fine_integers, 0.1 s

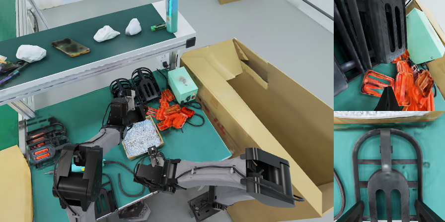R 166 -65 32, 35 1 -94, -1 -100 -2, 74. L 462 -120 57, 43 -76 -49, -46 -65 60, 0. Camera -15 -20 818, 48 -21 -85, -41 -91 -1
16578,-6533,3200,-30762,175,-5489,7395,46203,-12026,5656,21618,-3176,7845,0

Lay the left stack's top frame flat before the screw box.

16419,-6858,3288,-30994,144,-5406,7422,46222,-12037,5690,21618,-3176,7845,0
